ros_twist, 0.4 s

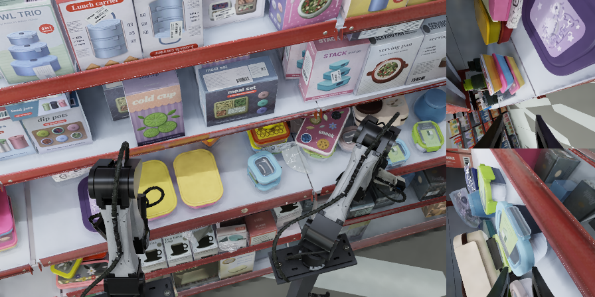R 303 -589 53, 47 -73 -49, -27 42 -87, 26. L 259 291 168, 59 61 -54, -38 -37 -84, 35. Camera -423 113 1562, 50 -13 -85, -25 -97 0

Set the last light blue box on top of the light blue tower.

right_twist: {linear: {x: -0.002, y: 0.001, z: -0.004}, angular: {x: 0.00, y: 0.00, z: 0.00}}
right_gripper: {position: 0.025}
left_twist: {linear: {x: 0.000, y: 0.000, z: 0.000}, angular: {x: 0.00, y: 0.00, z: 0.00}}
left_gripper: {position: 0.036}
